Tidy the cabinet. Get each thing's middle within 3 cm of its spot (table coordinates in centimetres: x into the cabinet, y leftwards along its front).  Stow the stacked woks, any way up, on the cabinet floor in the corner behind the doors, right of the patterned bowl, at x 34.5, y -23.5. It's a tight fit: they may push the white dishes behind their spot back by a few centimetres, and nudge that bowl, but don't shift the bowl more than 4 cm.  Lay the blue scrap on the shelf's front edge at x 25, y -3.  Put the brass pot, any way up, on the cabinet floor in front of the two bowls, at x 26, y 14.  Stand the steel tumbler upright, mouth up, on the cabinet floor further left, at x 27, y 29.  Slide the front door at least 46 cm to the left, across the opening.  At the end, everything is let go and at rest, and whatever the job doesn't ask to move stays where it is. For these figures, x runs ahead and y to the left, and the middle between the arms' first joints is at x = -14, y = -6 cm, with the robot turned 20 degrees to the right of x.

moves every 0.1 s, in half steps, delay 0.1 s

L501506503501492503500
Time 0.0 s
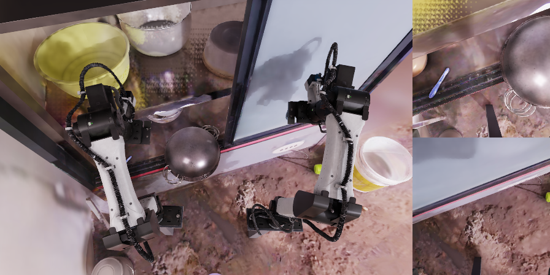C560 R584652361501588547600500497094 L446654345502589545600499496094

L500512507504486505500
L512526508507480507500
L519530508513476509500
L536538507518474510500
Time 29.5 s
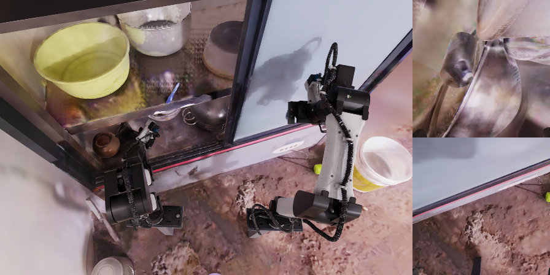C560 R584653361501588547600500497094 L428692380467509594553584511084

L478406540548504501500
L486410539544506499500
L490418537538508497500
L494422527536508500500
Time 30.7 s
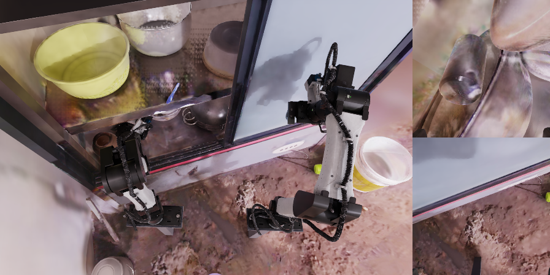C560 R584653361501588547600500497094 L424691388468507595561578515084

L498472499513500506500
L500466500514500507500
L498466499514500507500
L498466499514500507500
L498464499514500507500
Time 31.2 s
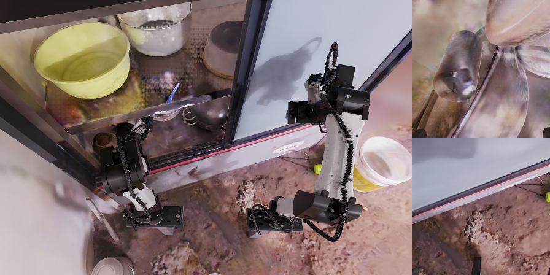C560 R584653361501588547600500497094 L424692388468508594561578514084

L500464500516500508500
L498462499516500508500
L498462499516500508500
L498462499516500508500
L500462500516500508500
L498436496527500513500
L494410494539500517500
L494410494538500516500
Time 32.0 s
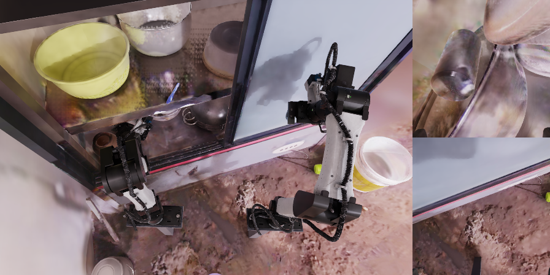C560 R584653361501588547600500497094 L423692388468507594561578515084

L497416493535500516500
L502454497519502511500
L504484501507502504500
L504484501507502504500
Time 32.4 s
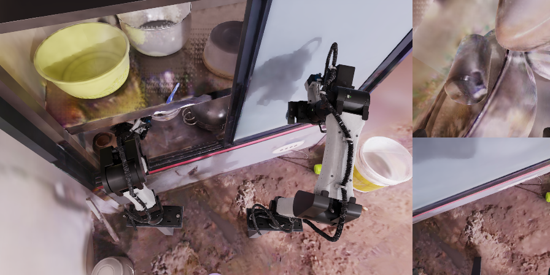C560 R584653361501588547600500497094 L423690388467504594560578517084

L504482501507502504500
L503472499512502508500
L503466499514502507500
L503462499516502508500
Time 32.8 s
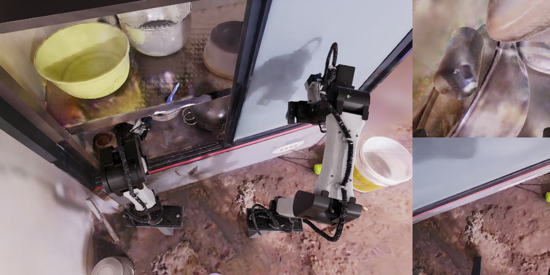C560 R584653361501588547600500497094 L423693388467508594561578514084

L503462499516502508500
L503462499516502508500
L503462499516502508500
L502462501516502508500
L503462499516502508500
L503462499516502508500
L503464499516502508500
L503462499516502508500
L503418495535502516500
L506372492555502522500
L506378492550502522500
L508402491541502518500
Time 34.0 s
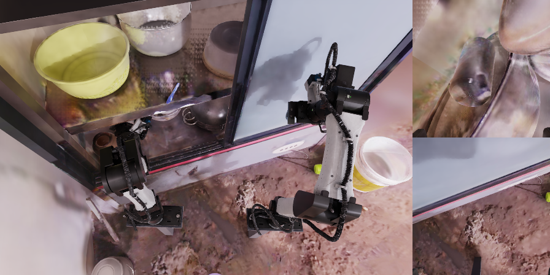C560 R584653361501588547600500497094 L423685388467497594558578523084

L505476496510502507500
L502534501485502497500
L502536501485502497500
L503526502489502498500
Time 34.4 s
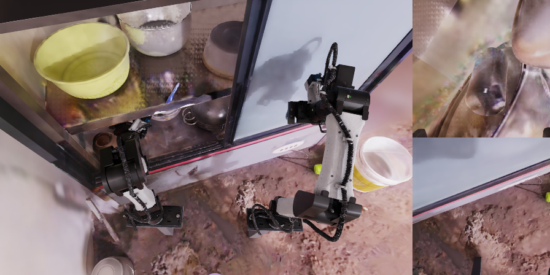C560 R584653361501588547600500497094 L423687388467500594559578520084

L504504501
L503494499
L503490499
L503488499505502503500
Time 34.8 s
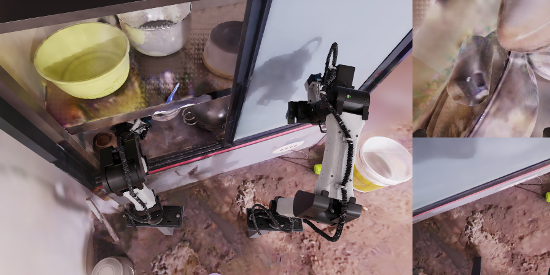C560 R584653361501588547600500497094 L423689388467504594560578518084

L503486499505502503500
L503486499507502504500
L503484499507502504500
L503482499508502506500
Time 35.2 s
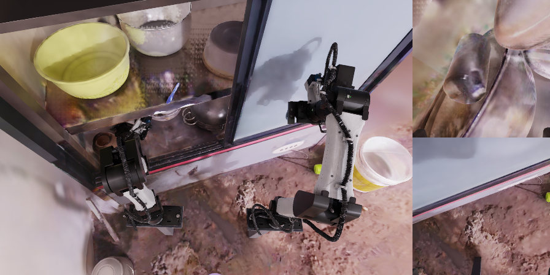C560 R584653361501588547600500497094 L423690388467505594560578517084

L503482499508502506500
L503480499508502506500
L503480499508502506500
L504474505514506497500
L505466511521510490500
L504456515528514483500
L499444519537514481500
L497428522541514482500
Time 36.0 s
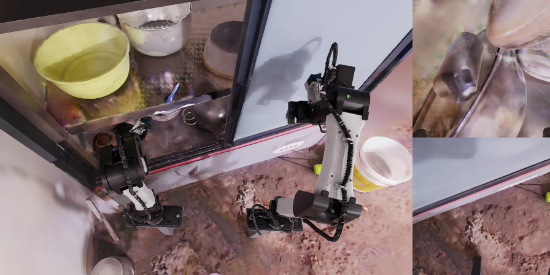C560 R584653361501588547600500497094 L423693388471507595567572515084

L498420525543514486500
L497422522542514485500
L497432522539514485500
L497440519533512486500
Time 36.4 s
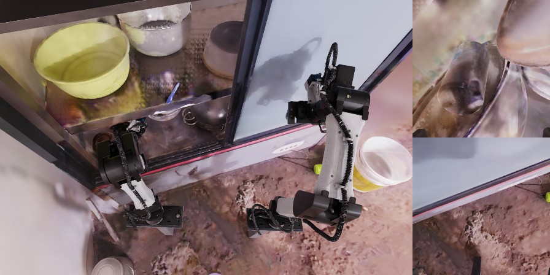C560 R584653361501588547600500497094 L422690391475500597575563519084

L497446519531512487500
L495446518529512486500
L492452519527512485500
L493452517526510486500
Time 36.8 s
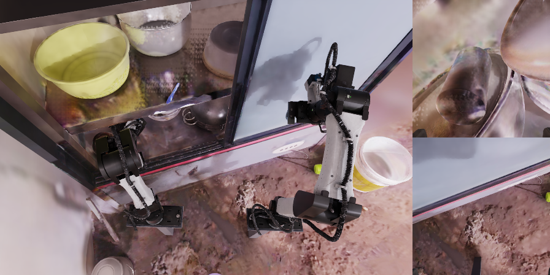C560 R584653361501588547600500497094 L421689394479499598582554519084

L493452517526508486500
L493450514525506488500
L491448513525504488500
L489448512525504488500
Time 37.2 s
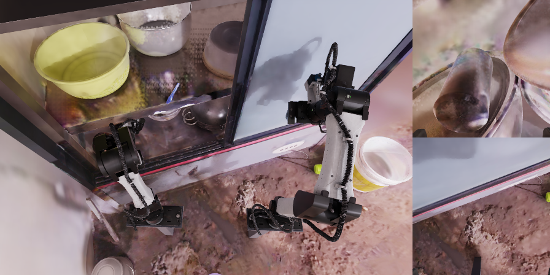C560 R584653361501588547600500497094 L420689396480498598587545519084

L491450510525502488500
L491452510525502488500
L492450509524500490500
L492446509526498491500
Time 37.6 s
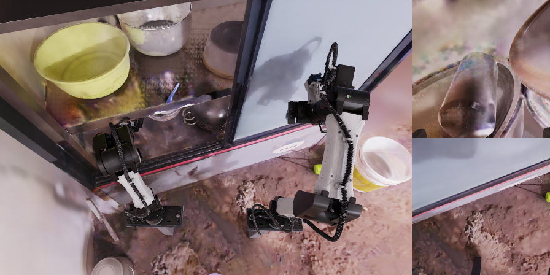C560 R584653361501588547600500497094 L420688397480496598591536520084

L492442509527496492500
L490442508526496491500
L488442507526496491500
L489444509524494492500
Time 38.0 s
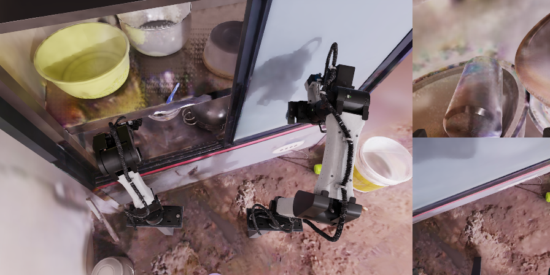C560 R584653361501588547600500497094 L419687398479495598593529522084

L489446509525492495500
L492446512524494497500
L494450513523494498500
L495452511521496502500
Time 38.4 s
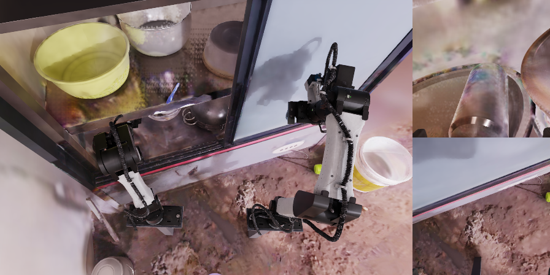C560 R584653361501588547600500497094 L418685399476493597594524525084

L496456507519496503500
L496478507509498501500
L497498508501498498500
L497496508
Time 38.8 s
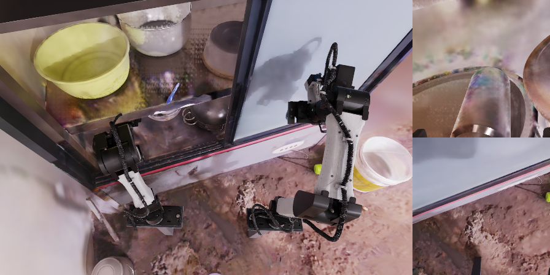C560 R584653361501588547600500497094 L418685400476493597594523525084

L497492508
L498484506
L498486506
L498486506
L498486506
L498486506
L498486506
L498486506
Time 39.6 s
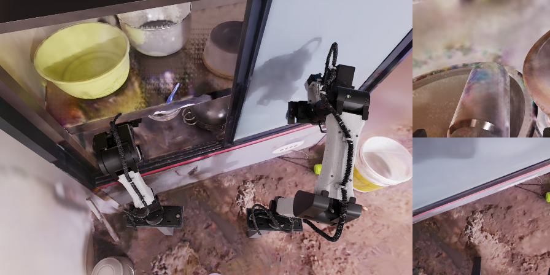C560 R584653361501588547600500497094 L418685400475494597594523525084

L498486506
L498488503
L499490502
L500490500
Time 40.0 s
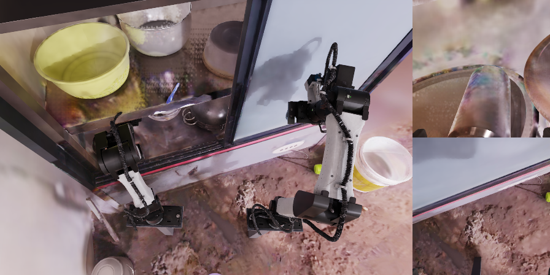C560 R584653361501588547600500497094 L417685401475494597594522526084

L500490500
L500490500
L498490499
L500490500
L500492500
L498492499
L499492497
L501492498
L501492498503502502494
L501492498503502502494
L501492498503502502488
L499492497503500502488
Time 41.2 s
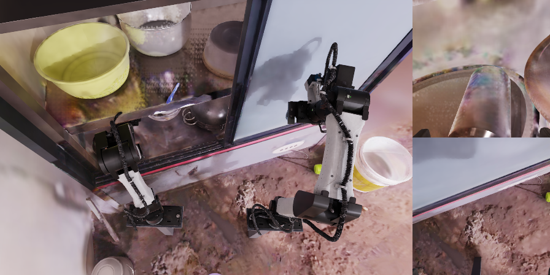C560 R584653361501588547600500497094 L417685401475493597594522526075

L501492498502500501488
L499492497502500501488
L501494498502502501488
L501494498502502501488
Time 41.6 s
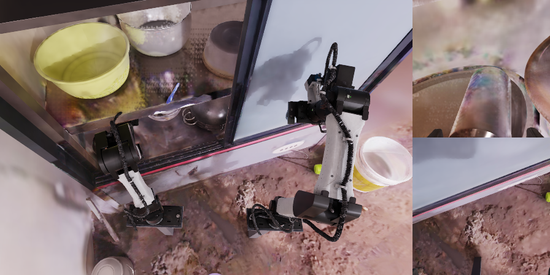C560 R584653361501588547600500497094 L417685401475493597594522526056

L501494498502502501488
L498494499502500501488
L499494497502500501488
L499494497502500501488
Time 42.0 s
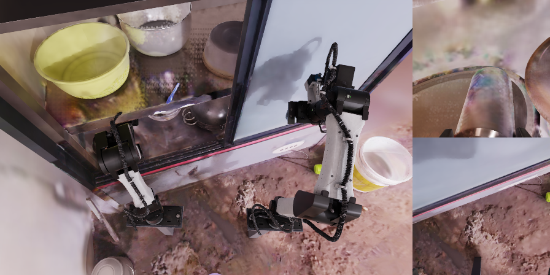C560 R584653361501588547600500497094 L417684401475493596594522526045

L499496497502500501494
L498496499502500501494
L499496497502500501494
L499496497502500501504
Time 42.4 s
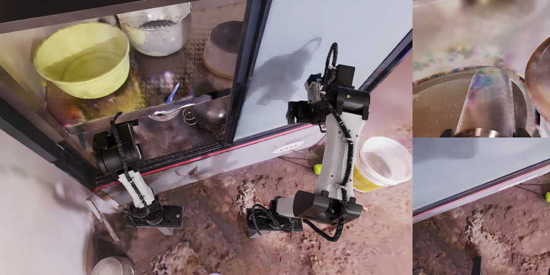C560 R584653361501588547600500497094 L417684401475493596594522526045

L499494497
L499494497
L499496497
L499494497
L499496497
L499496497
L499494497
L499496497
L499496497
L498494499
L498496499
L499486497503500509500
L501476496505500518500
L504466491505498525500
L508456488509498530500
L508458484506496531500
L506462480506494531500
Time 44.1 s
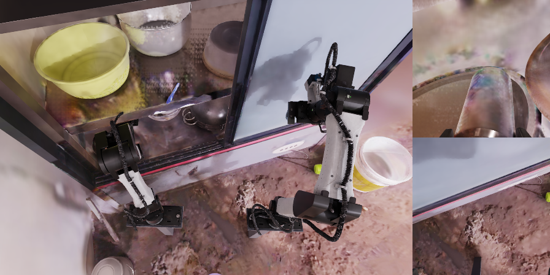C560 R584653361501588547600500497094 L417684401475493596592530526045

L507464476503492531500
L506464473503492531500
L505464472503490531500
L506466473502490533500
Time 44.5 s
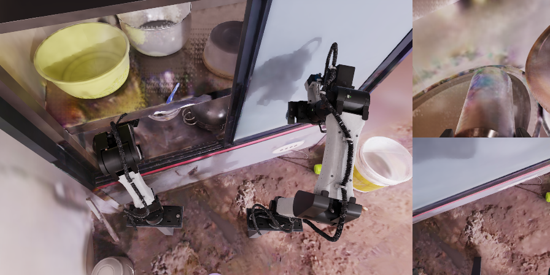C560 R584653361501588547600500497094 L417684399474493596587540527045

L507466476502492533500
L508466477501492534500
L510468478501494534500
L510468478501494534500
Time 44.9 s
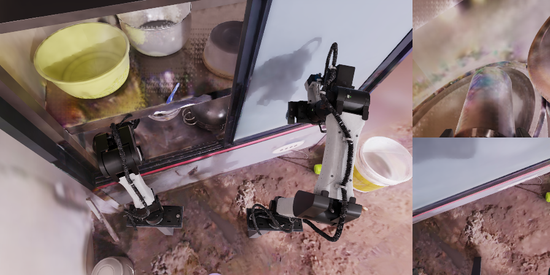C560 R584653361501588547600500497094 L418684398472492596581551528045

R486500503505498503500 L508470477501494534500
R471500507510498507500 L508470477499494533500
R441502506517492514500 L508470477498492535500
R417500505523490520500 L508472477497492537500
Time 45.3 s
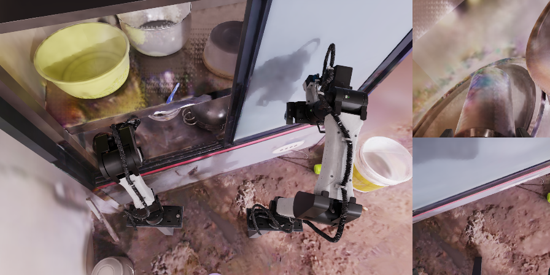C560 R581654362499588547600502499094 L418683397471492595574562527045

R390498498530484527500 L508474477495492540500
R371498498532480531500 L508476477494494542500
R350500490534472540493 L508476474493494543500
R336500489536468546493 L508476474490494544500
